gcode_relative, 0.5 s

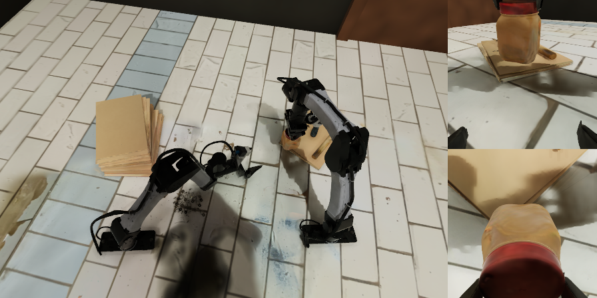R 386 -273 152, -1 -6 -100, -100 -3 1, 61. L 320 -122 53, 35 -94 -6, -94 -35 1, 91. Camera -185 41 991, 51 -3 -86, -4 -100 1

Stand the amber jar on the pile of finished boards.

T1 G91 G1 X40.9 Y-59.2 Z-36.2 A0.3 B-0.4 C3.2 S21.7
T2 G91 G1 X-15.8 Y44.2 Z39.4 A10.1 B3.5 C0.6 S91.7
